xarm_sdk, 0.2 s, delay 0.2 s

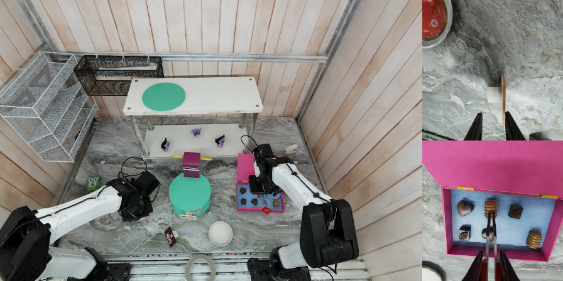R 270 -265 87, 16 0 -99, 2 -100 0, 20. L 197 195 58, 15 10 -98, 36 -93 -4, 24. Camera -118 -57 882, 63 -2 -78, -2 -100 1
right.set_servo_cartesian([270.4, -265.1, 86.9, 179.8, -9.4, 1.4])
right.set_gripper_position(179)
left.set_servo_cartesian([196.6, 194.8, 58.5, -177.4, -10.1, 20.9])
left.set_gripper_position(223)

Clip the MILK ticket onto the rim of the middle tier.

right.set_servo_cartesian([270.6, -265.1, 86.8, 179.8, -9.4, 1.4])
right.set_gripper_position(120)
left.set_servo_cartesian([204.0, 186.8, 65.5, -178.9, -11.2, 20.9])
left.set_gripper_position(220)
